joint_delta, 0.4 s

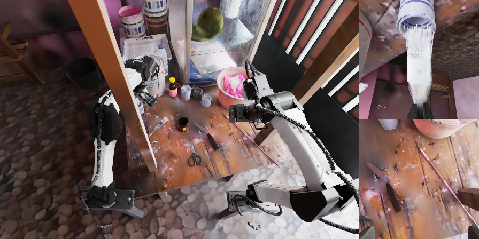R joints 17 72 80 -71 9 14, 278 -252 246, 47 -2 -88, 0 -100 2, 93. L joints -19 128 126 -77 -36 106, 474 246 171, 34 50 -80, -85 53 -3, 6. Camera -129 -5 826, 56 1 -83, 1 -100 -1

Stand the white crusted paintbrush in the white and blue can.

R500500500500500500501 L495514517513457529495
